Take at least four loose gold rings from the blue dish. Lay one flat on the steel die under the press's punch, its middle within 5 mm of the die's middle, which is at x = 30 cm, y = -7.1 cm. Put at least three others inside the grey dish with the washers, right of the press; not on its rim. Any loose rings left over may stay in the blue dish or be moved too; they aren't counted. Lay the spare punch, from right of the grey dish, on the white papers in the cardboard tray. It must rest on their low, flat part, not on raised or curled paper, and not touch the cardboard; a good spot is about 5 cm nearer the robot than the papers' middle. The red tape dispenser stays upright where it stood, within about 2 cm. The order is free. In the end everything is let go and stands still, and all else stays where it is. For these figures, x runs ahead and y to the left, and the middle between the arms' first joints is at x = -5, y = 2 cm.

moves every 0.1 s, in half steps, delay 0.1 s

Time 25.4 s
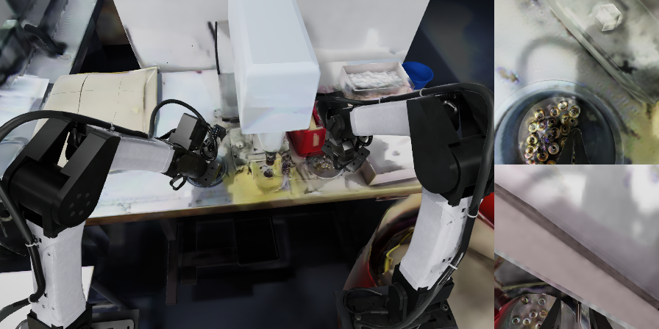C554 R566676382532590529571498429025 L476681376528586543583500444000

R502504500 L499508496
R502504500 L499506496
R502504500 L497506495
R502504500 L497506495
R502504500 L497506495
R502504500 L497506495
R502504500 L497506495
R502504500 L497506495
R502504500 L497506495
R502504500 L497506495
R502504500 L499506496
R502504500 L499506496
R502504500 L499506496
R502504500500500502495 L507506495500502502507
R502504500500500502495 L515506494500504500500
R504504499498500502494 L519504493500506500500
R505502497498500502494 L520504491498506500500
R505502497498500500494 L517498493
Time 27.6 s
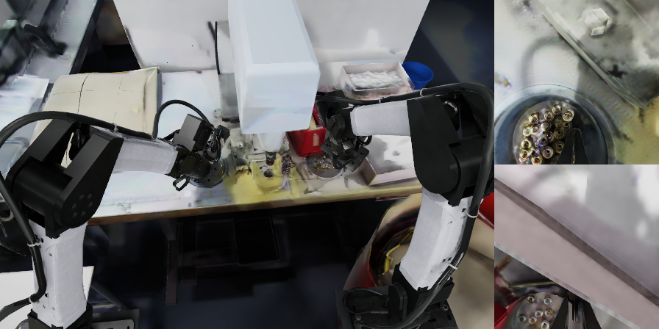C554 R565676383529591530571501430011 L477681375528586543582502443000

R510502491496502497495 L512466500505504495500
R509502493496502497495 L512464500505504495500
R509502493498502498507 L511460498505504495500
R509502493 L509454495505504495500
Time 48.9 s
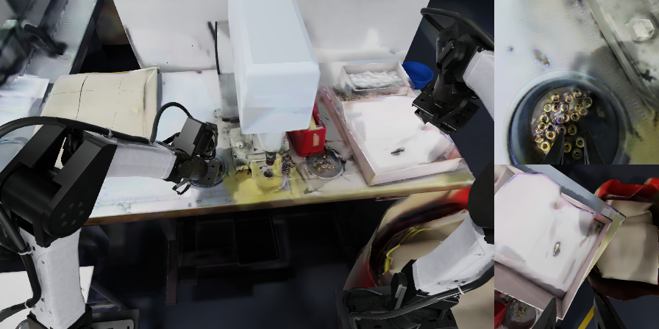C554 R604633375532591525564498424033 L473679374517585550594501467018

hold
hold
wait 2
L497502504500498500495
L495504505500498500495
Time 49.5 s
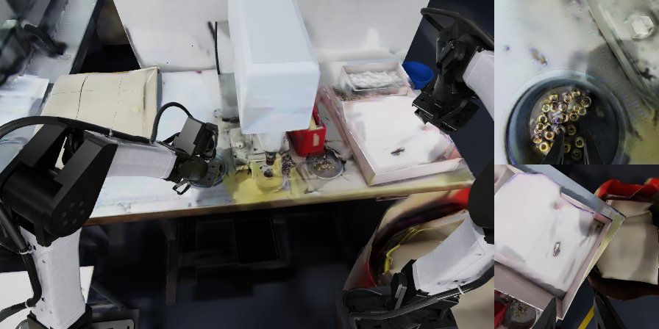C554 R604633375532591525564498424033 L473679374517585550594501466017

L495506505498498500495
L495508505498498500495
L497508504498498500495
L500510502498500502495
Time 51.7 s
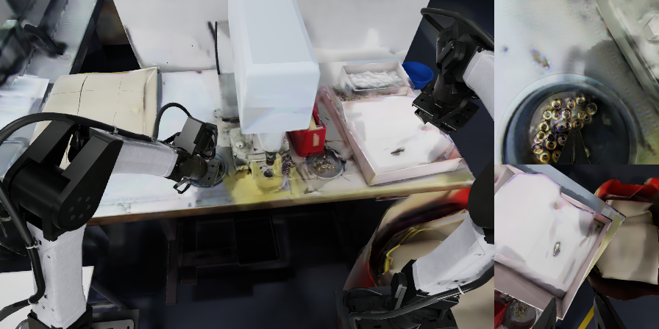C554 R604633375532591525564498424033 L473681376517585549594501467000

L497506493
L506506491
L512506488498504502500
L518504487
L518504487498506502500
L518498487
L518494489
L520488491500504498500
L521478493503504496500
L520472491505504497500
L521464493505506497500
L518454487505504497500
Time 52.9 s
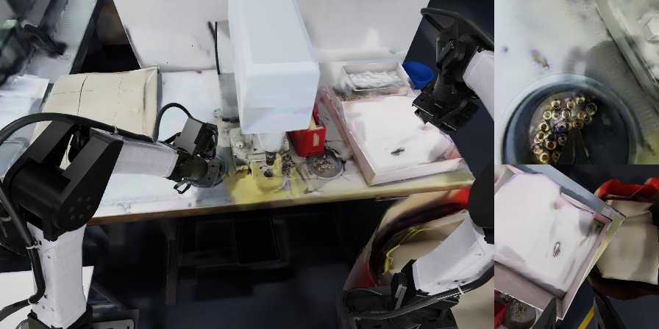C554 R604633375532591525564498424033 L473681376516585549594501467000

L515442484505504497500
L514444488507504495500
L518444501511504494500
L519448505511504494500
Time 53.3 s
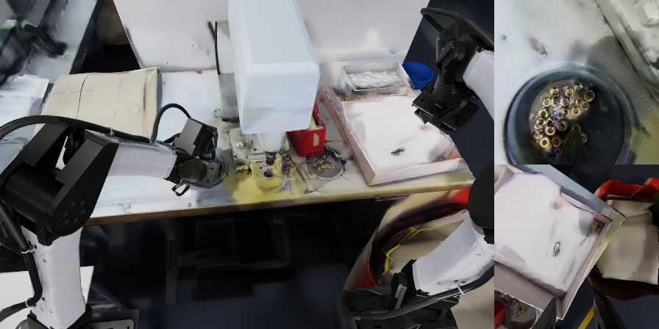C554 R604633375532591525564498424033 L472680373515587547594502466000

L521452508511502494500
L521452508512502492500
L521452508511502494500
L519458509509502493500
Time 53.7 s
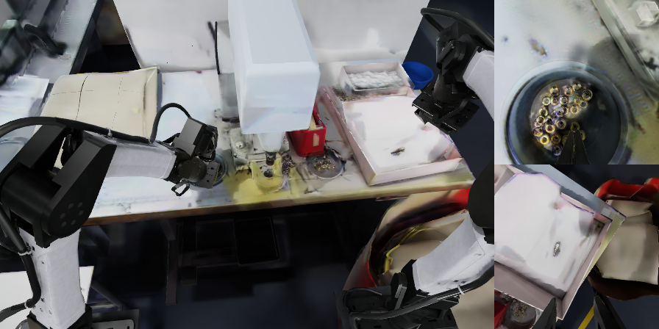C554 R604633375532591525564498424033 L473679373516586548594501465000

L511472508507502495500
L505486507
L503492505
L503494505
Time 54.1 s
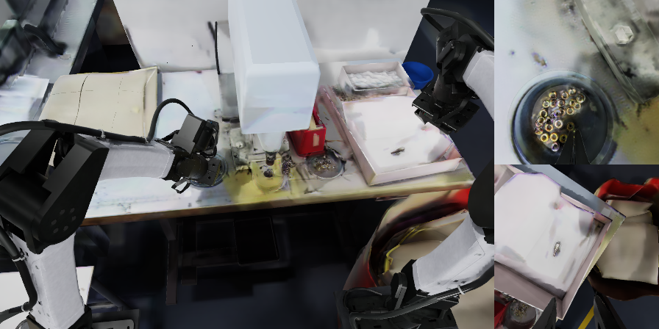C554 R604633375532591525564498424033 L474675373519584550594501465000

L503494505
L503494505
L501496504
L501496504
L502496502
L502496502
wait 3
L483502503502494498517
L465506504507490497517
L471524501500492502509
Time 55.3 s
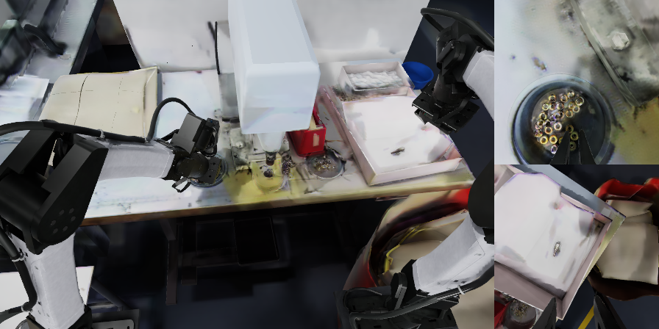C554 R604633375532591525564498424033 L475673374520582553593500464012

L475552490485494508500
L482556489482494509500
L485550493487496506500
L486542498491496505500
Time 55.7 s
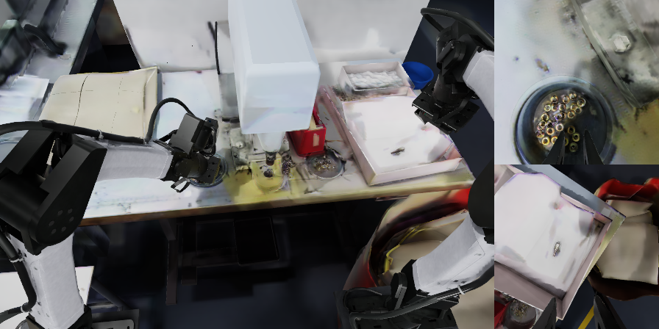C554 R604633375532591525564498424033 L474674374520583553594500465017

L486538498491496505500
L486538498491496505500
L486538498491496505500
L487532496493496503500
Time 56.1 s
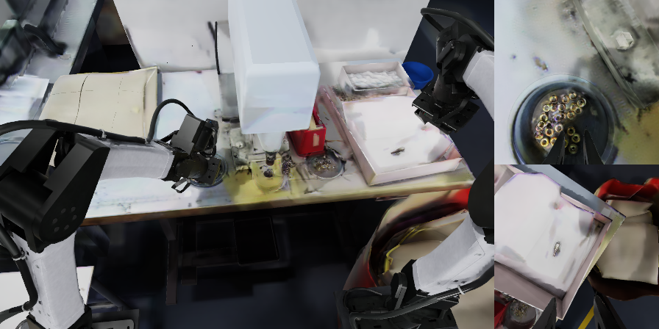C554 R604633375532591525564498424033 L474676374519584551594500465017

L490516498496496501500
L494506499
L496506499
L496504499
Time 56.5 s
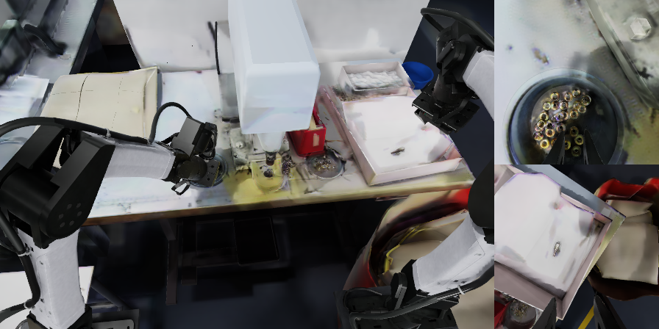C554 R604633375532591525564498424033 L473678374518585550594500466017

L498504500
hold
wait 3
L500502500500500502495
L500506500500500502495
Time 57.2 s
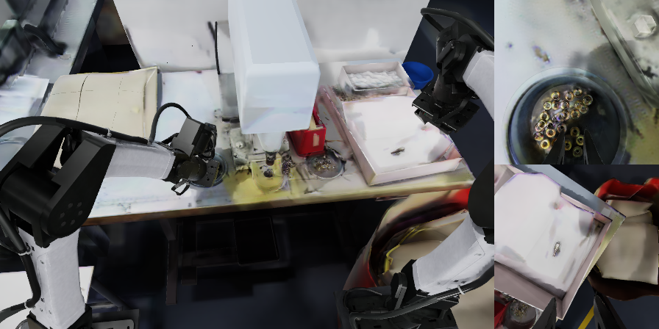C554 R604633375532591525564498424033 L473679374517585550594500467016

L500508502498500502495
L500508502498500502495
L501506504500500502495
L501504504500500500495
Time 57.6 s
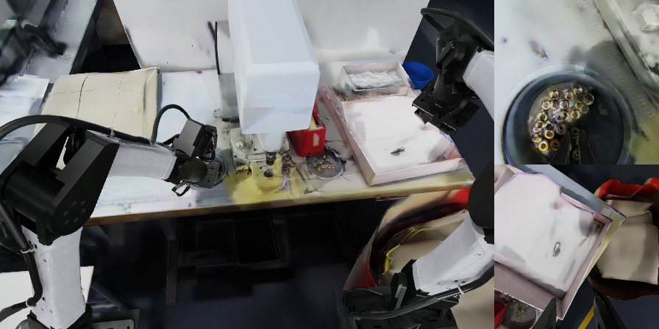C554 R604633375532591525564498424033 L473681374517586548594500467006

L501506504
L501506504500500502500
L502506502
L500506500
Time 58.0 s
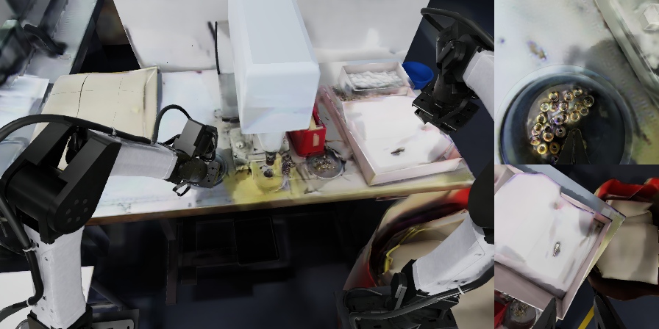C554 R604633375532591525564498424033 L473681374517586548594500467000

L498506498
L498506498
L498506498
L498506498
L498506498
L498506498
L498506498
L498504498
L499504496
L499504496
L499504496
L499504496
L498504498
L496504497
L496504497
L498504498
L498504498
L498504498
L498504498
L498504498
L498504498
L507504497
L515504496500504500500
L519504497
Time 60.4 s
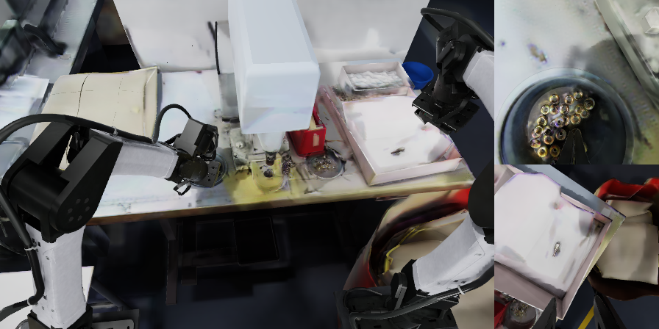C554 R604633375532591525564498424033 L473681375516586549594501467000

L527504494500506498500
L532502493498508498500
L534502490499510496500
L532496491499508494500
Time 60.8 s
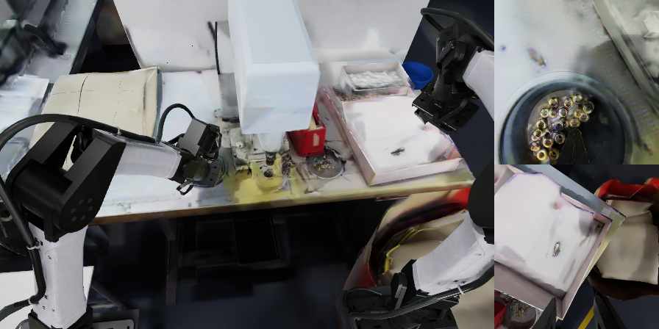C554 R604633375532591525564498424033 L474681376514586550594504467000

L530492491499508494500
L530484491499508492500
L530478493502508490500
L529470495504508489500
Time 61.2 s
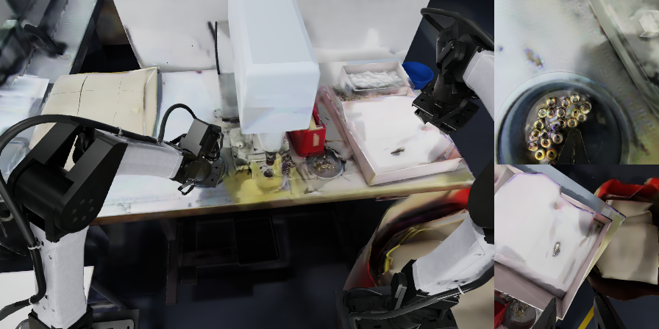C554 R604633375532591525564498424033 L474681375513586550594505467000

L529462497506508487500
L526452490506508487500
L523442484506508489500
L523442486506508489500
L524442492508508487500
L524444500509506485500
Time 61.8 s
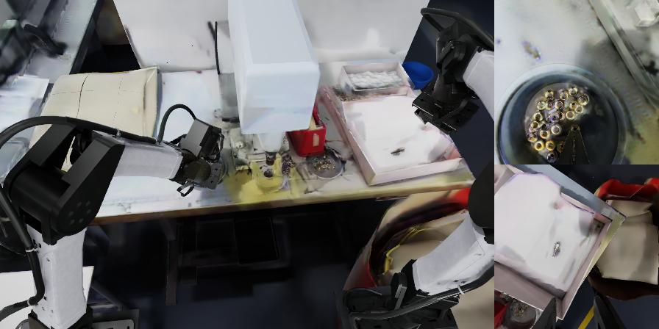C554 R604633375532591525564498424033 L474681373513587548594505466000

L524446500509506485500
L524446502511506486500
L526444504511506486500
L523450506510504488500
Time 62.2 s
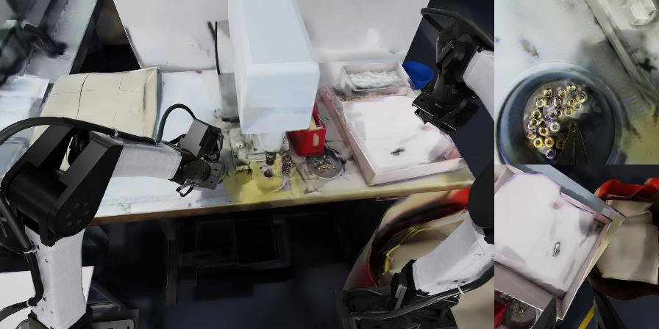C554 R604633375532591525564498424033 L474680373515587548594503465000

L517464505508504491500
L510482502505502495500
L502494500
hold
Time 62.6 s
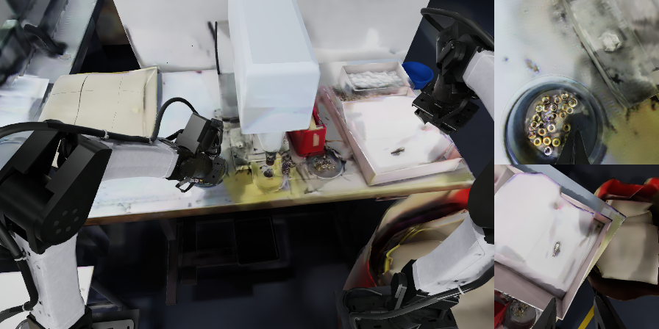C554 R604633375532591525564498424033 L477674373520584551593500464000

hold
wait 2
L496500499496494501517
L494500499491488503517
L491508505485482504511
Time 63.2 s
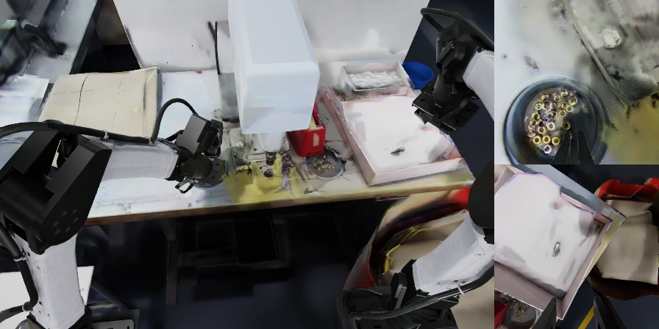C554 R604633375532591525564498424033 L476675372519585549593500464012

L495508519483478503500
L496518534487480504500
L490540533487484506500
L484546522488488508500
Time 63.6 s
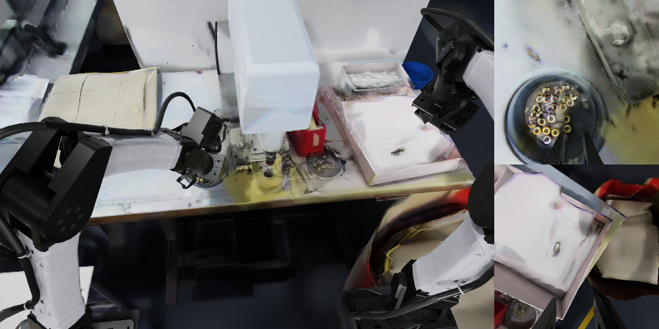C554 R604633375532591525564498424034 L477675372515589543595498470017

L487534516493492507500
L489518518499492504500
L490516521499492504500
L489516518499492504500
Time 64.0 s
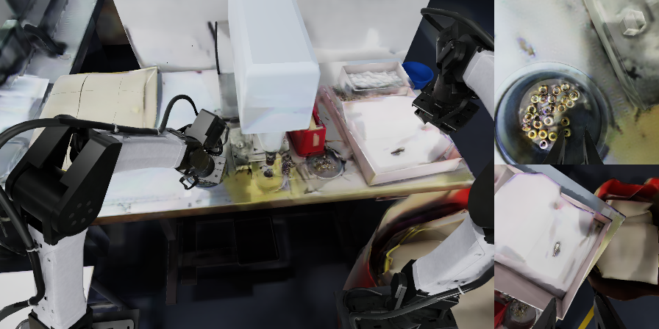C554 R604633375532591525564498424034 L476678372513591540596499471017

L489516518499494504500
L487514514499494504500
L490510510
L493504507
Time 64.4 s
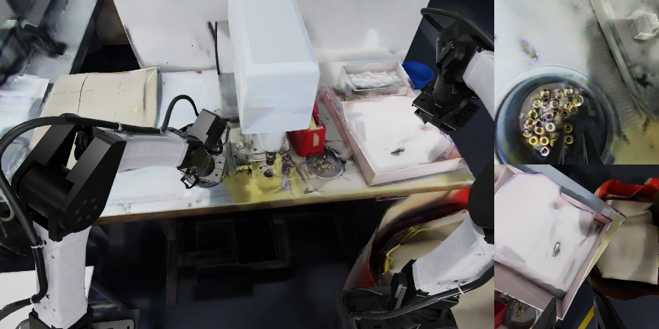C554 R604633375532591525564498424034 L476679373511591540596500473017

L497502504
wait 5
L498502502
L495504503
L495508503498500500500
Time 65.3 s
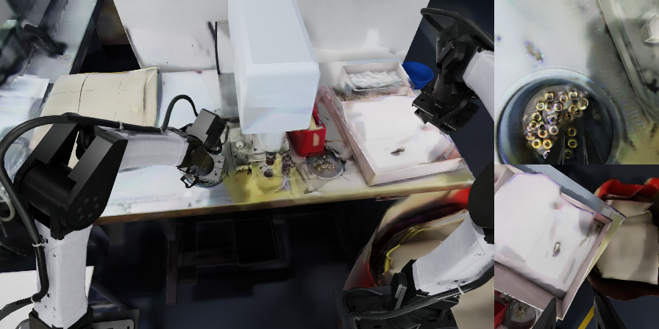C554 R604633375532591525564498424034 L475680374510591541597501475017

L497512504498500502500
L502514502
L502514498496502501500
L500510498
